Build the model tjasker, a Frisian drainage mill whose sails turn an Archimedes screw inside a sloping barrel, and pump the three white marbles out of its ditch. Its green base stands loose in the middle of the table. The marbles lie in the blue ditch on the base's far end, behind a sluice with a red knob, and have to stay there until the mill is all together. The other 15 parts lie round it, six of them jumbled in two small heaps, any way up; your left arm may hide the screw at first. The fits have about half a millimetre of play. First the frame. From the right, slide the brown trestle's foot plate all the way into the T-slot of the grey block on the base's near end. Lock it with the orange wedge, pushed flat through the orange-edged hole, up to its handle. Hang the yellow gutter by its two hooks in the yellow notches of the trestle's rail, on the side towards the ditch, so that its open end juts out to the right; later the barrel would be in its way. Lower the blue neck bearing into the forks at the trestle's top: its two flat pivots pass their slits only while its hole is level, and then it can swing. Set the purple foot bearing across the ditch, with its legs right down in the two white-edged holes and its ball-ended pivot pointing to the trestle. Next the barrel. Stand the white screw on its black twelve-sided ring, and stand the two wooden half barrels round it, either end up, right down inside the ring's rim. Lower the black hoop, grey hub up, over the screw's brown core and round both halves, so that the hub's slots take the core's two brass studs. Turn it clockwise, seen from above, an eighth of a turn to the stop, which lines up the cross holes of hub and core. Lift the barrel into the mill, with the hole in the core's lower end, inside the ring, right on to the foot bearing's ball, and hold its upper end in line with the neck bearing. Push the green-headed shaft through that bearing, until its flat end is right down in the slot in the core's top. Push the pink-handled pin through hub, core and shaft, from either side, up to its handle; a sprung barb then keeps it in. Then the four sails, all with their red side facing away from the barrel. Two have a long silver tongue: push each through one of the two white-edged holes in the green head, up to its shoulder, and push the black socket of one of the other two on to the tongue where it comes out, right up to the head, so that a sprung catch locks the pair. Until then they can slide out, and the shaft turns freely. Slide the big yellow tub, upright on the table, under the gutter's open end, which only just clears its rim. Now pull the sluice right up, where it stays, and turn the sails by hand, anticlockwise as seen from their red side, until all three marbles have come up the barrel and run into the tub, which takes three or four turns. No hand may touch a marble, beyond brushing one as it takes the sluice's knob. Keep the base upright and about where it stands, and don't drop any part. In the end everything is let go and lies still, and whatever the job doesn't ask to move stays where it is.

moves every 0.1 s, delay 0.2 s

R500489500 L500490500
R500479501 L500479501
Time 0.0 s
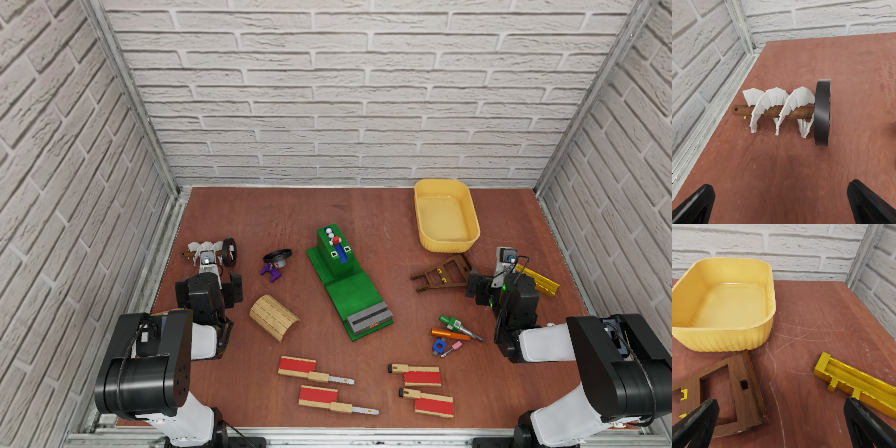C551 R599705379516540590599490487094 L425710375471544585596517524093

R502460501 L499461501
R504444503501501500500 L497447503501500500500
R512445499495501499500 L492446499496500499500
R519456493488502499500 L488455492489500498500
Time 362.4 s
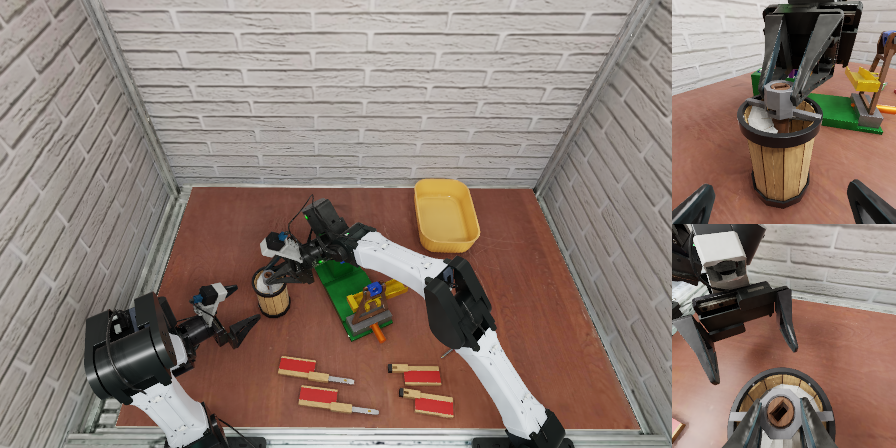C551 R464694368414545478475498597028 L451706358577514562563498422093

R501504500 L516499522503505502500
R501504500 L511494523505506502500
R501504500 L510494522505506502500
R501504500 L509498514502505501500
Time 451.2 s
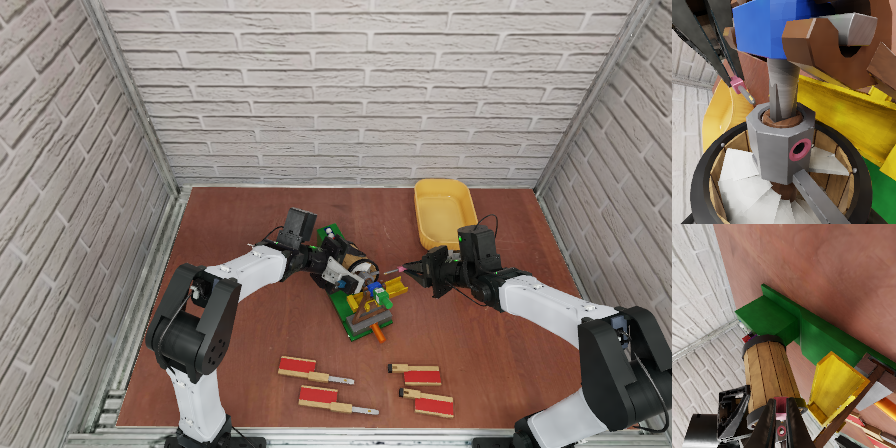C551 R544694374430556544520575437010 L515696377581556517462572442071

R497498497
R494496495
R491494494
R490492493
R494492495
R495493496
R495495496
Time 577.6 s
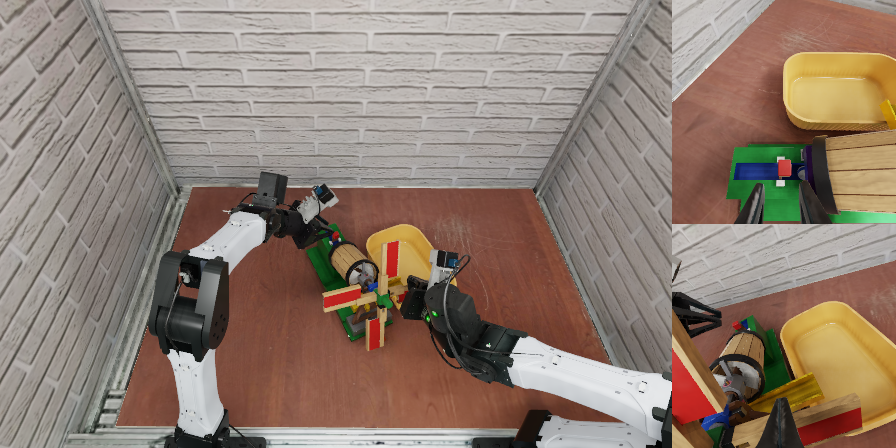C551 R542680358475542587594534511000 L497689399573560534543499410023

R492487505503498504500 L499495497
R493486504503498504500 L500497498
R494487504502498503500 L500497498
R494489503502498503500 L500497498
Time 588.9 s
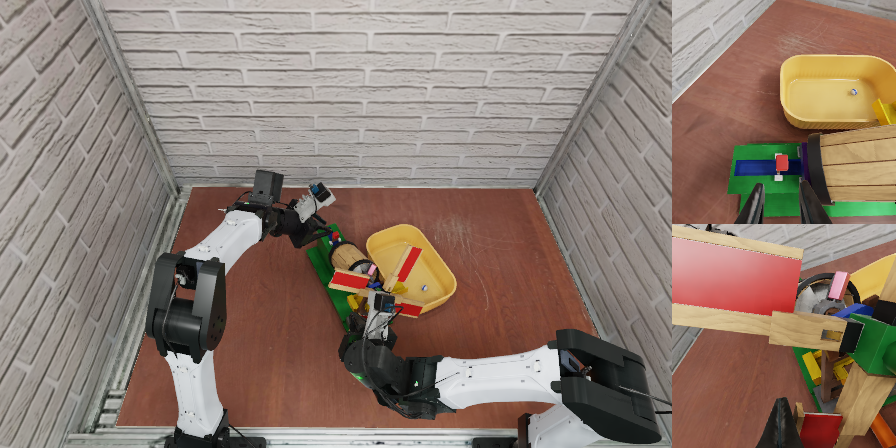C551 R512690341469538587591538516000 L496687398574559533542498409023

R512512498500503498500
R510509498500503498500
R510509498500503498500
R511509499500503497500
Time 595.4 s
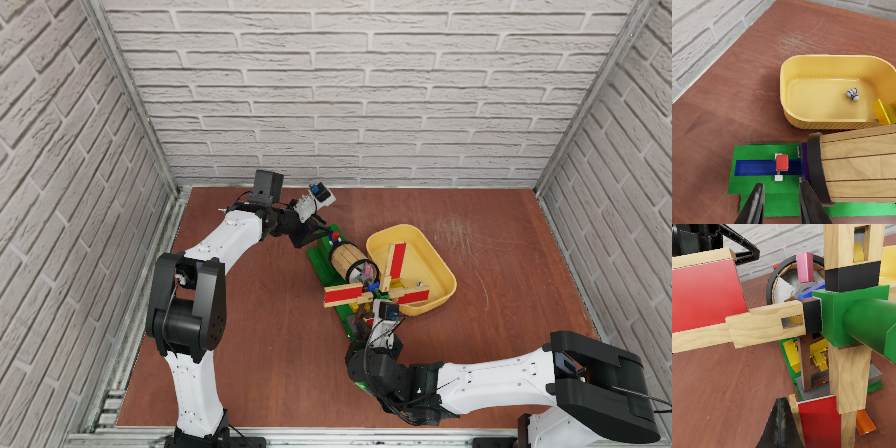C551 R515695340473540587593534514000 L496687398574559533542498409023

R501497502
R501498502
R501499501
hold
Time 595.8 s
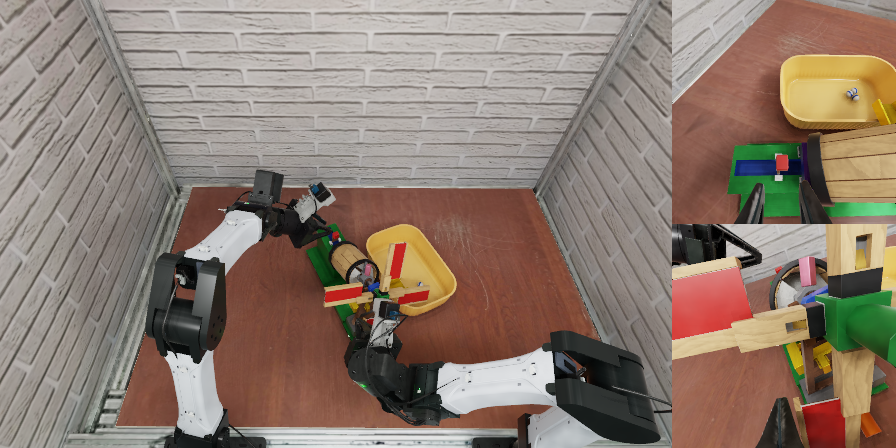C551 R515694340472539588592535514000 L496687398574559533542498409023

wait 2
R501492491
R501486482500499500500
R506481474
R508479468
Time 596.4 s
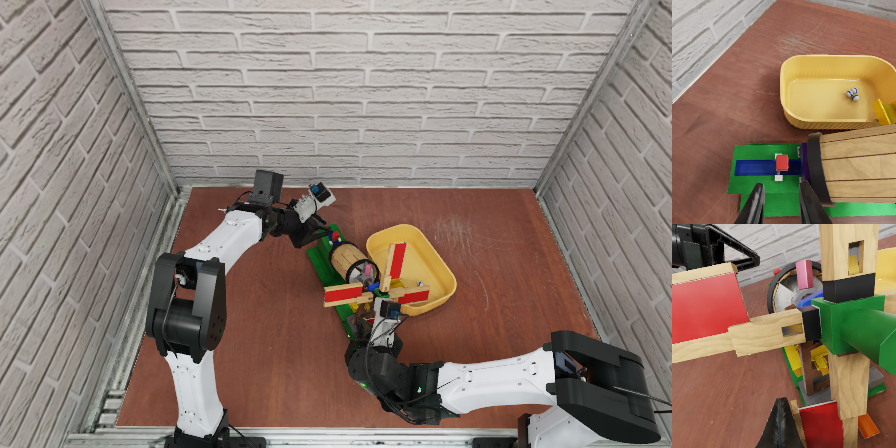C551 R516693340473539588593536513000 L496687398574559533542498409023

R512482468
R514486472
R513489477500501497500
R511491483500502497500
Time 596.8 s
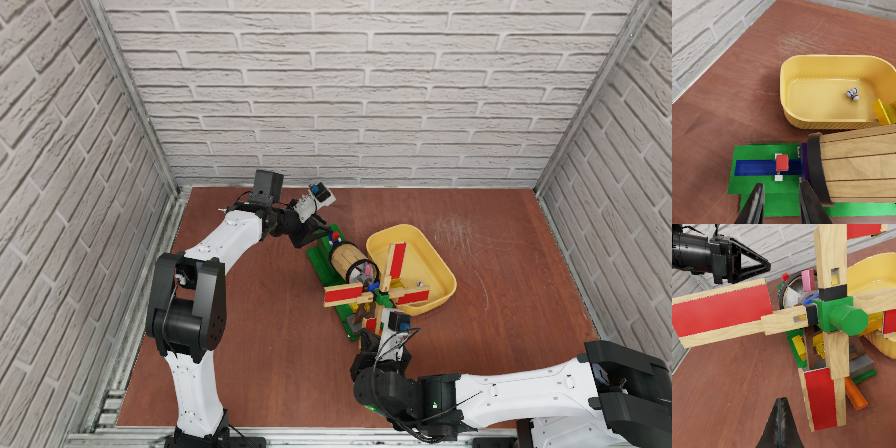C551 R518687331470538588591538515000 L496687398574559533542498409023

R509492486500502498540
R507491487500501498540
R507491488500500499540
R506490489500500499540
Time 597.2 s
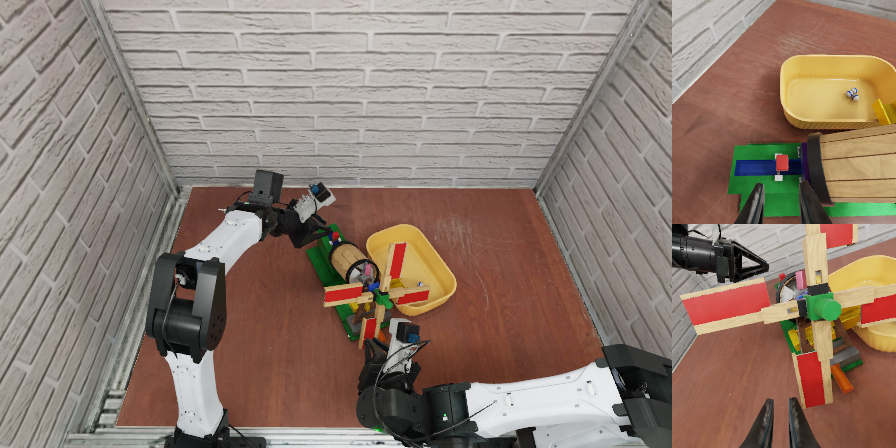C551 R520685325471538588592537514026 L496687398574559533542498409023

R505490490501500499540
R504491490501500499530
R504491490501500499515
R503491492500500499507
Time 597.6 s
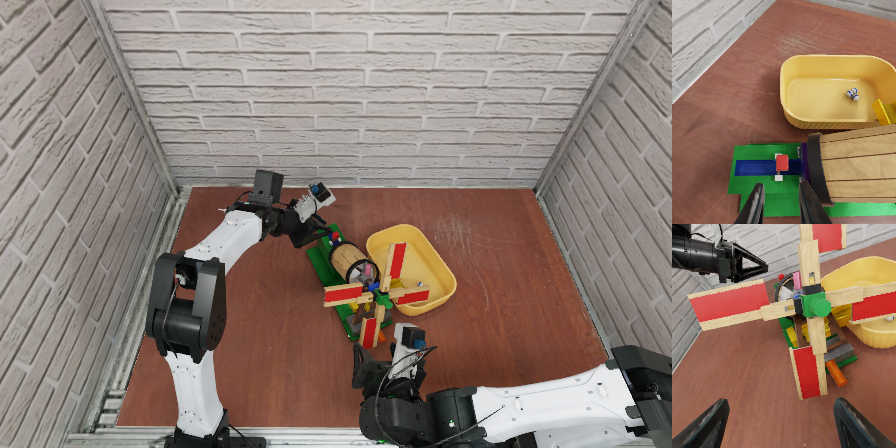C551 R522684322471538588592537514083 L496687398574559533542498409023

R502492494
R501493496
R501494497
R500494496
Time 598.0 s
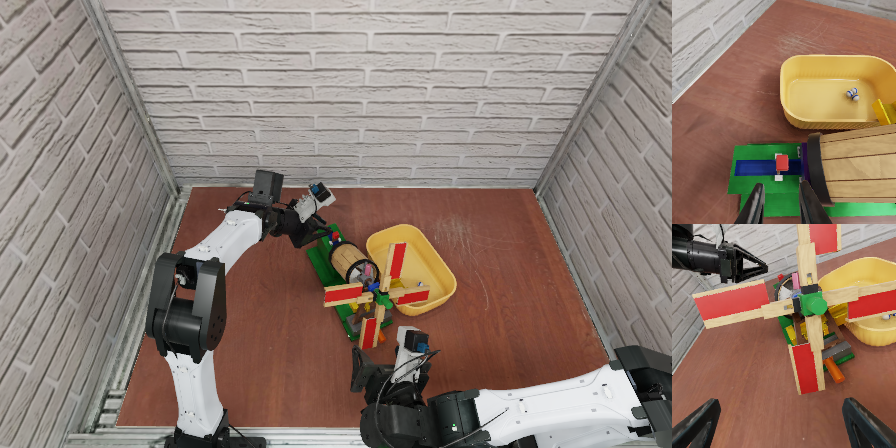C551 R523683321471539588592537514091 L496687398574559533542498409023

R499494496
R499494497
R500497499
hold
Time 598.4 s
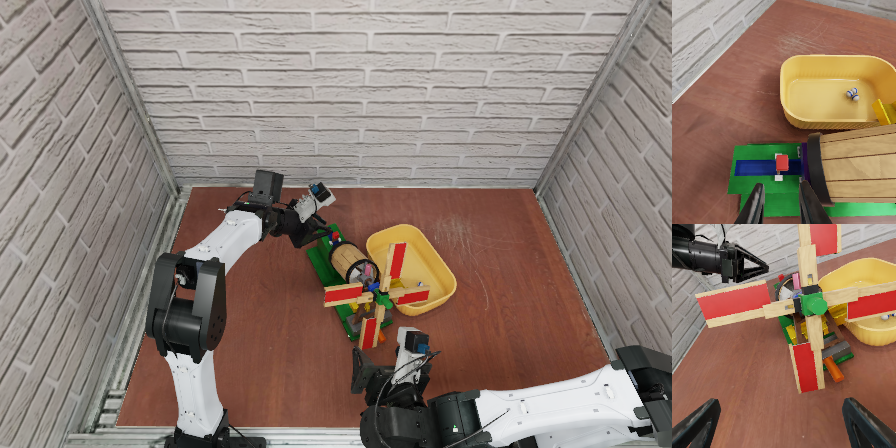C551 R523682320471539588592536514091 L496687398574559533542498409023

hold
hold
hold
hold
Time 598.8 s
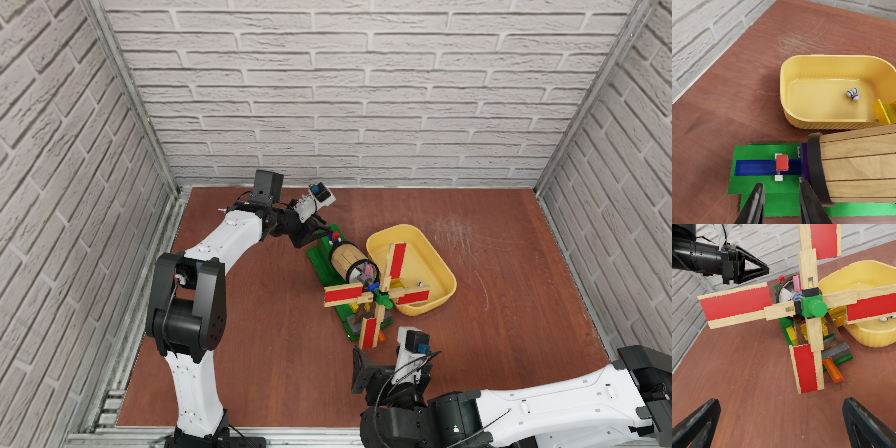C551 R523681320472538588592536514091 L496687398574559533542498409023

hold
hold
hold
hold
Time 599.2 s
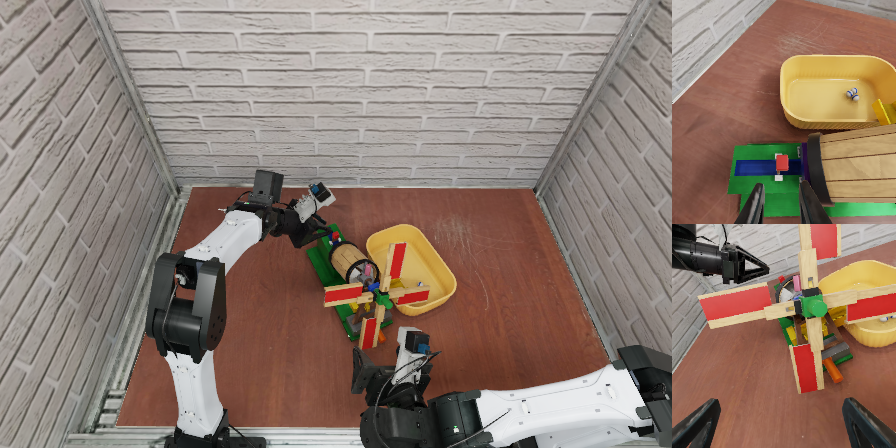C551 R523681320472538588592536514091 L496687398574559533542498409023

hold
hold
hold
hold
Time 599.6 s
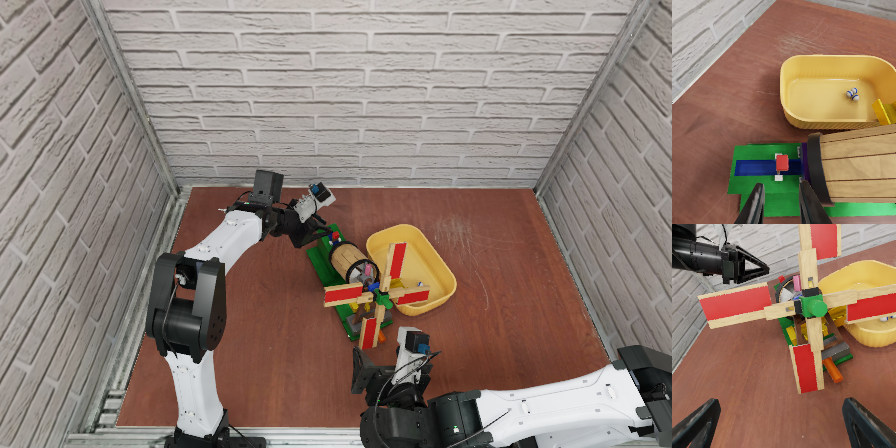C551 R523681320472538588592536514092 L496687398574559533542498409023

hold
hold
hold
hold
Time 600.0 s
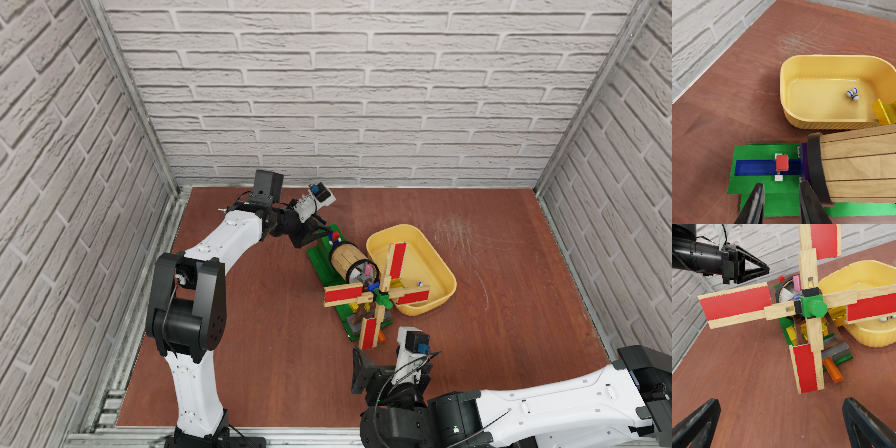C551 R523681320472538588592536514092 L496687398574559533542498409023

done
